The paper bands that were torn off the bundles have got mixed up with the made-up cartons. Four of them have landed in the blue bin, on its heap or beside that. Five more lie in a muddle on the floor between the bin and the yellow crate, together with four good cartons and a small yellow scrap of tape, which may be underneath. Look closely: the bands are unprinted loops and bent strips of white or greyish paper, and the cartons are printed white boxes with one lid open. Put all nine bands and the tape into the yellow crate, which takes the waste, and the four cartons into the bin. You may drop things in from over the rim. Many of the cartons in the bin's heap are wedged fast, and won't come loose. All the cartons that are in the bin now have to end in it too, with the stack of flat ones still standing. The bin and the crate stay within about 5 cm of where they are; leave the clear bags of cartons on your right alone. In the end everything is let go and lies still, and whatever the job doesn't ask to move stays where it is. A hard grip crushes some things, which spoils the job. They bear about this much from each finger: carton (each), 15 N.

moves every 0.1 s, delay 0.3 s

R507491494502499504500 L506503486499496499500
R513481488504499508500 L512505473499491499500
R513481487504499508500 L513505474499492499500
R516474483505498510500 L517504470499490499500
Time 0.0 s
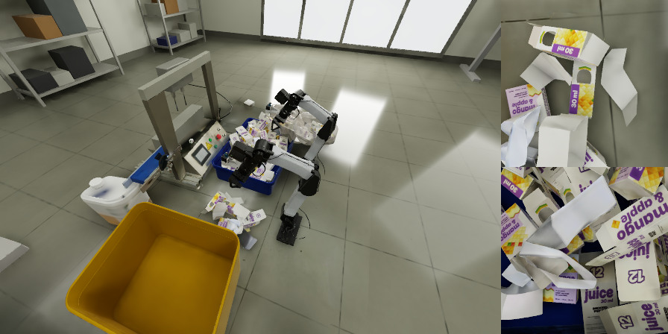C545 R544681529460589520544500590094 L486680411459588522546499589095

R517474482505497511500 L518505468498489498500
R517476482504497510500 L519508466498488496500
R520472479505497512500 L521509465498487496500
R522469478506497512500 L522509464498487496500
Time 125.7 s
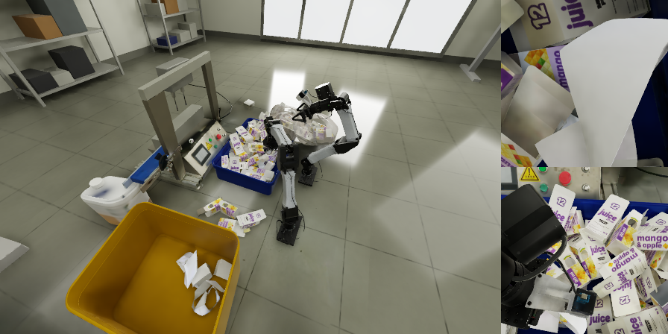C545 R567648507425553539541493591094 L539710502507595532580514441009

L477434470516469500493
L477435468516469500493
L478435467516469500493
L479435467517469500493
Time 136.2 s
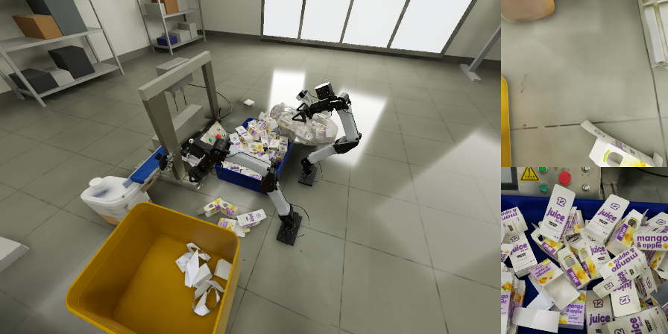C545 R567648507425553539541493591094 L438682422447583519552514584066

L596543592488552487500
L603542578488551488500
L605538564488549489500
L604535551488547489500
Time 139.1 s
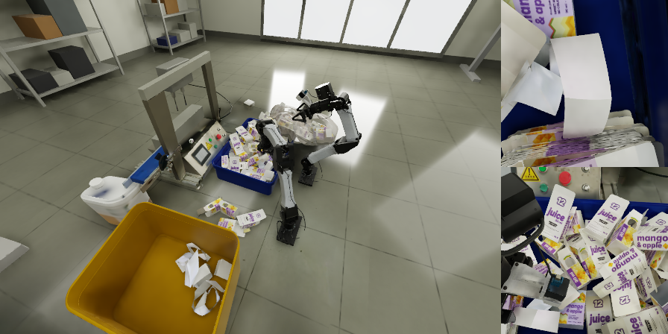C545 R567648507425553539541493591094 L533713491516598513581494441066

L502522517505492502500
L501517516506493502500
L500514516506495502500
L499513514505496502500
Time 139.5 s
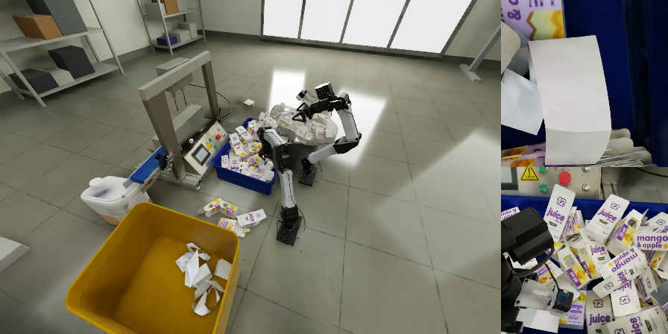C545 R567648507425553539541493591094 L536727491518598508583489445066

L499510513505497502500
L499509511504497502500
L499509509503497502500
L499509509503498502500
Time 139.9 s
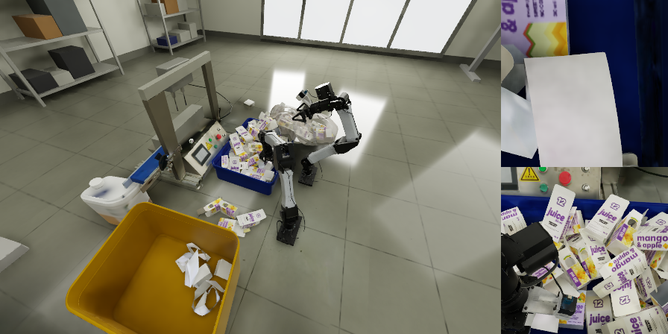C545 R567648507425553539541493591094 L537732493517598510585490447066

L499509508502498501500
L499510508502498501500
L498509507502498501500
L498506506502498501495
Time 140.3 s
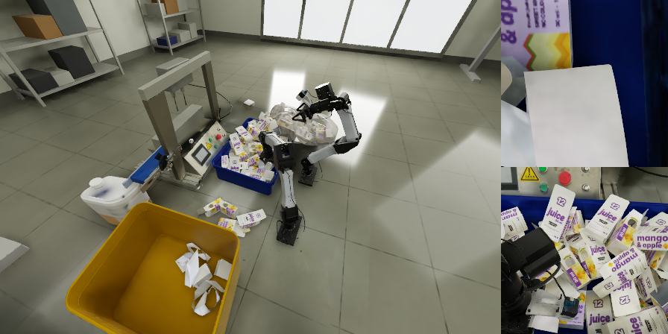C545 R567648507425553539541493591094 L538735494517598512585492448066

L498503506502498501495
L498501506502498501495
L499501505501498501495
L499501504501498501495
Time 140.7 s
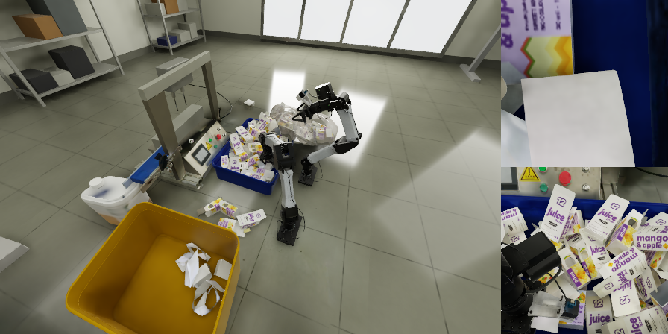C545 R567648507425553539541493591094 L538737494517598512585492447065

L499501503500498501495
L499500502500499501495
L499500501500499501495
L498499501500500501495
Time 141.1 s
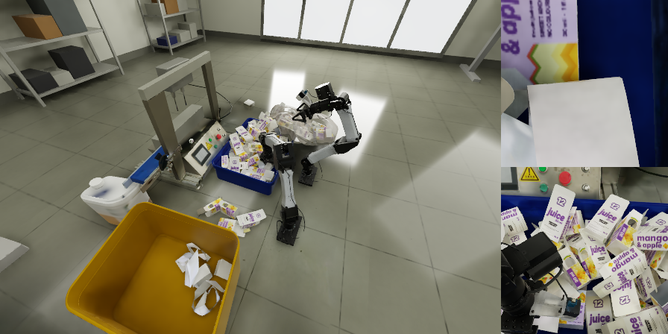C545 R567648507425553539541493591094 L538738495517598513585492449056

L498498501501500501495
L498498500500500501495
L498498500501500501495
L499498500500500501495
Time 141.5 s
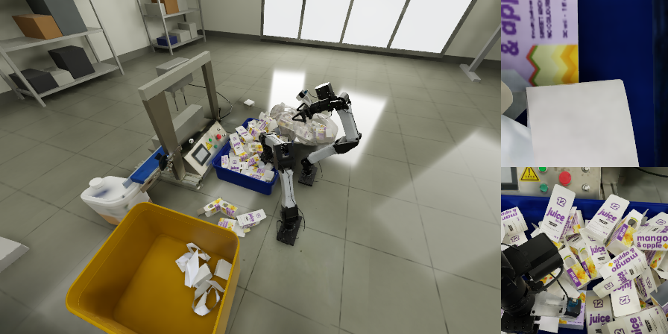C545 R567648507425553539541493591094 L538738495517598513586492449049

L499498501501500501495
L500498500501500500495
L500498501501500500495
L500498500500500500495
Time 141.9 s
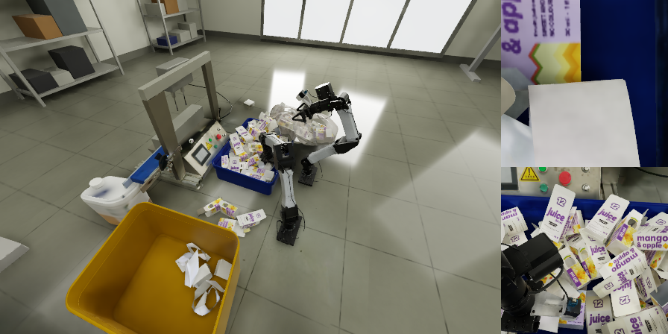C545 R567648507425553539541493591094 L537738495516598513586493449043

L500498500500500500495
L500499500500500500495
L500498501501500500495
L500498501501500500495
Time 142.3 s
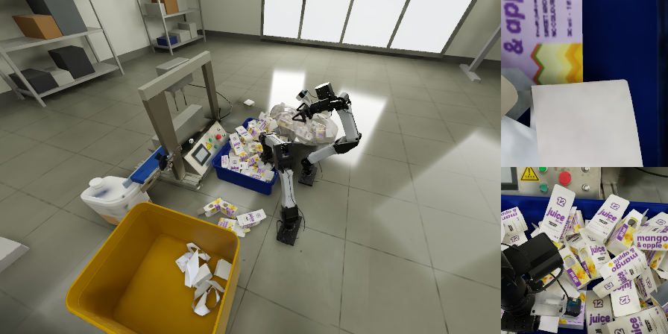C545 R567648507425553539541493591094 L537738496516598513586493449038

L500498501501500500495
L500499500500500500495
L500499500500500500495
L500499500500500500508
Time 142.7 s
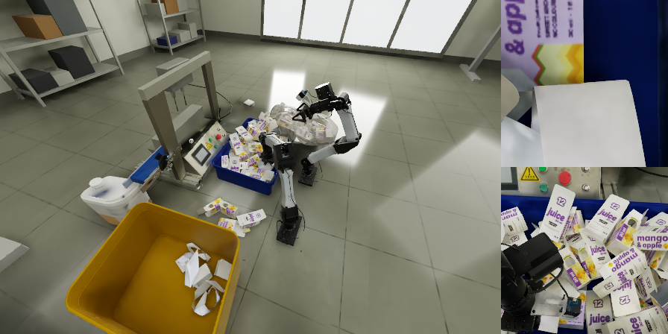C545 R567648507425553539541493591094 L537738496516598513586493449035

hold
hold
hold
L503488500
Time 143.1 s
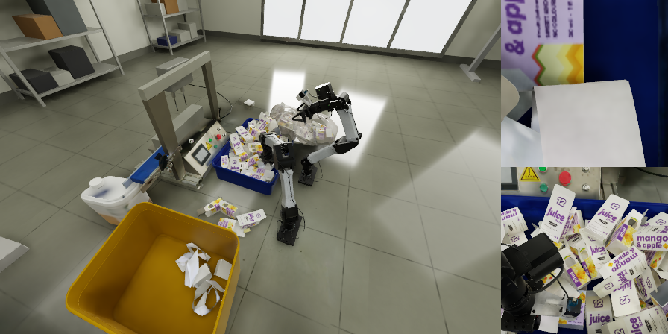C545 R567648507425553539541493591094 L537738496516598513586493449034

L505477499501501500500
L504459498
L502446494502500500500
L499434490502499501500
L498430484502497501500
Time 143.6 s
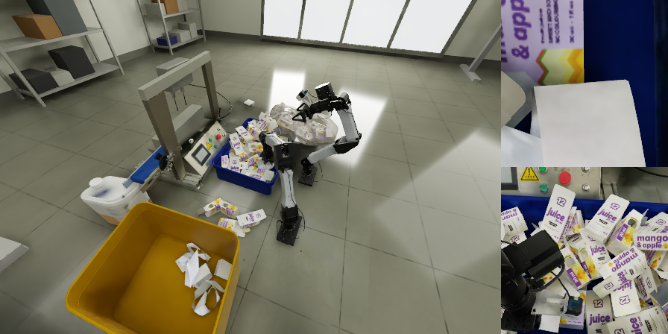C545 R567648507425553539541493591094 L538735497515598514586494449034

L497430478503493502500
L495434473504488502500
L492443469505483502500
L489449471507479503500
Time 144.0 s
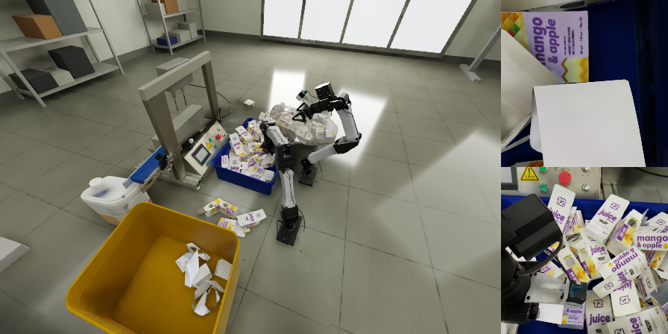C545 R567648507425553539541493591094 L537716498514597521586499449034

L488456473508478503500
L488462476509477502500
L488468478509477501500
L486470481510476501500
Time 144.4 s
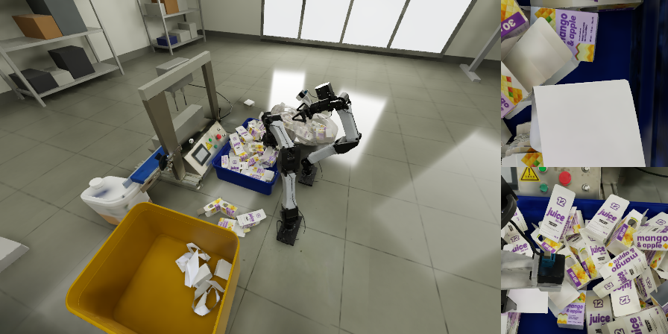C545 R567648507425553539541493591094 L536696491507595532592506462034

L486469484512476501500
L485467486514476501500
L485466486515476500500
L484465487516477500500
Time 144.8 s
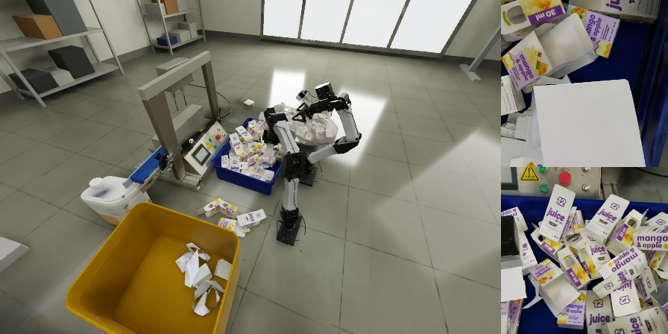C545 R567648507425553539541493591094 L534685485500591540598509480034

L486477493511483500500
L489489499507489500500
L491499504503493500500
L492502505502496500500
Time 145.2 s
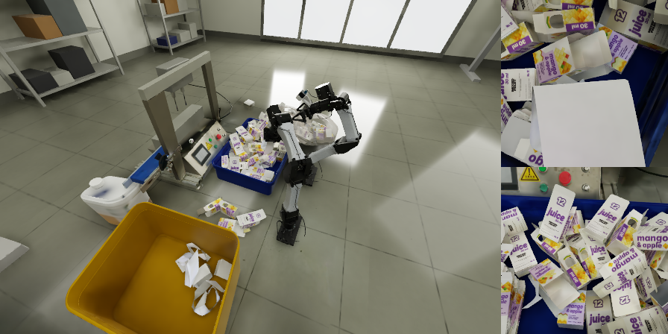C545 R567648507425553539541493591094 L532673479489584553599510505034

L493502504501497501500
L493502504501497501500
L495501504
L496501503
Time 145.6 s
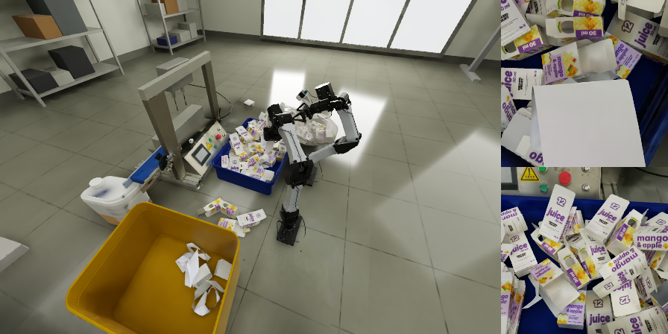C545 R567648507425553539541493591094 L531671478487582555599508511034

L497501502
L499502501
hold
hold
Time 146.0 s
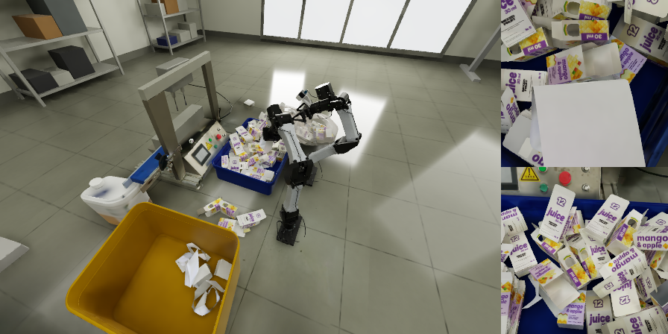C545 R567648507425553539541493591094 L529671479485582556599509513034

hold
hold
L498500500
L490499499500497500500
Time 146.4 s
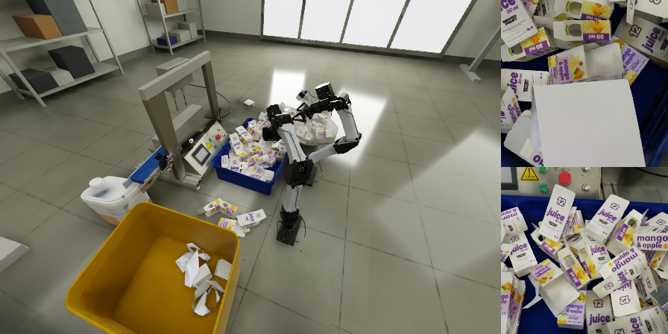C545 R567648507425553539541493591094 L529671479485582556599509513034

L477497498501493500500
L463495496502489500500
L450492493504484501500
L439488488506481501500
L430486481507477502500
L421484474508474503500
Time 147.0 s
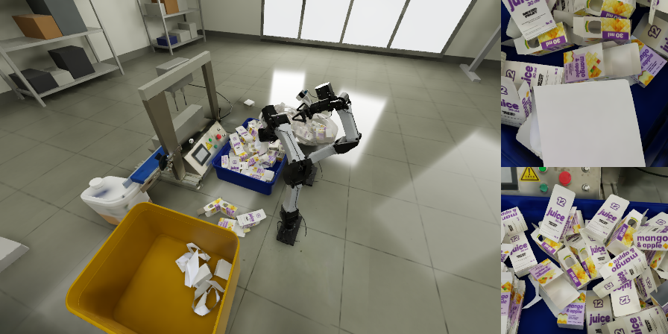C545 R567648507425553539541493591094 L521672478480582554597509522034

L416484465508472503500
L411483453508470504500
L409482441508469505500
L411481428508467506500
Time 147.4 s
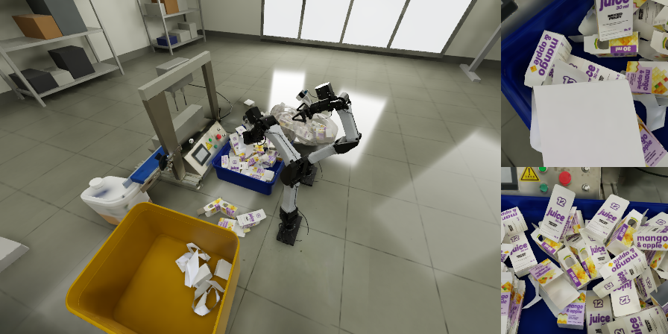C545 R567648507425553539541493591094 L496670470465579550587508548034

L416481417508467507500
L423481406508466508500
L432481397507466509500
L442480390506466510500
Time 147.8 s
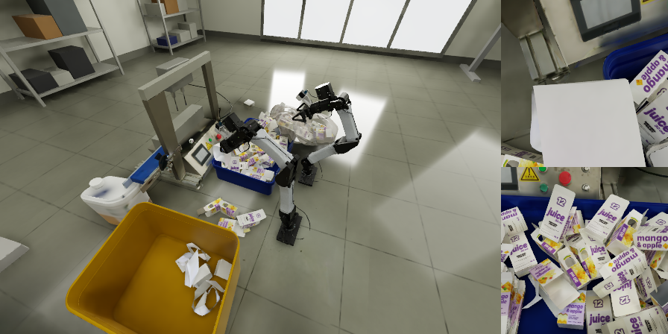C545 R567648507425553539541493591094 L465666449445574537562507578034

L453479385505467510500
L464479382504468511500
L476481382503469511500
L488482385502471510500
